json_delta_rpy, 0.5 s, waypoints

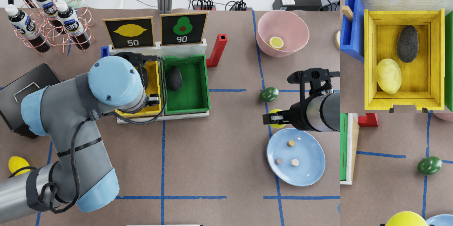R 418 -333 190, 24 2 -97, 8 -100 0, 62. L 466 75 177, 25 2 -97, 8 -100 0, 41. Camera 229 -12 786, 33 -2 -95, -1 -100 2

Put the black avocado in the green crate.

{"right": {"position": {"x": -0.1, "y": -0.1, "z": -0.1}, "grip": 0.26}, "left": {"position": {"x": 78.8, "y": 10.7, "z": 2.4}, "rotation": {"roll": -4.4, "pitch": -0.4, "yaw": -4.9}, "grip": 0.66}}
